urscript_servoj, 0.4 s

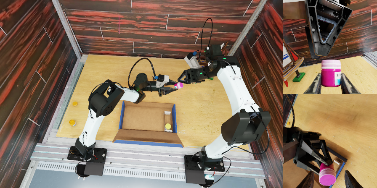R joints 6 93 95 -69 -33 -9, 350 -169 266, 26 58 -77, 46 -78 -43, 50. L joints -39 127 73 69 52 1, 337 -139 224, -4 -99 16, -98 1 -21, 31. Camera -159 16 883, 55 3 -84, 7 -100 1
servoj([0.1111, 1.6235, 1.6665, -1.2044, -0.5838, -0.1621]) # right
rq_move(114) # right
servoj([-0.6832, 2.2080, 1.2726, 1.2039, 0.9144, 0.0117]) # left
rq_move(168) # left

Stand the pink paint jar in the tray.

servoj([0.1094, 1.6203, 1.6789, -1.3173, -0.5813, -1.0868]) # right
rq_move(113) # right
rq_move(201) # left
